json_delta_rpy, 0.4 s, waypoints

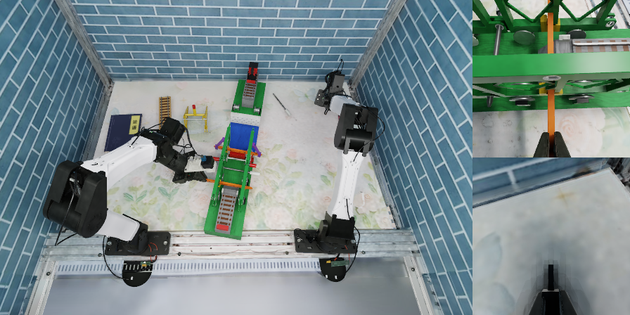R 626 -425 18, 68 -23 -70, -34 -94 -2, 14. L 190 99 112, -15 -65 -74, -98 21 1, 6. Camera -171 13 890, 49 -3 -87, -1 -100 2

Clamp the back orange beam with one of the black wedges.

{"right": {"position": {"x": 0.1, "y": 0.0, "z": 0.0}, "grip": 0.00}, "left": {"position": {"x": -0.5, "y": -10.7, "z": 0.5}, "rotation": {"roll": 0.7, "pitch": -1.2, "yaw": 1.7}, "grip": 0.00}}
